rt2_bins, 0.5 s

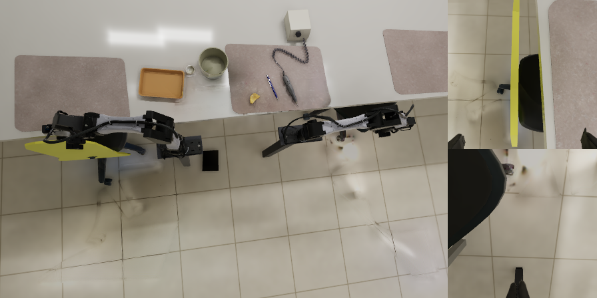R 2 -819 -134, 0 -9 -100, -100 -1 0, 0. L 75 749 209, 5 65 -76, 100 -4 4, 91. Camera -225 244 1379, 14 -10 -98, -12 -99 9

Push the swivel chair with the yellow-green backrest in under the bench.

1 128 128 128 128 128 128 255 128 128 128 128 128 128 1
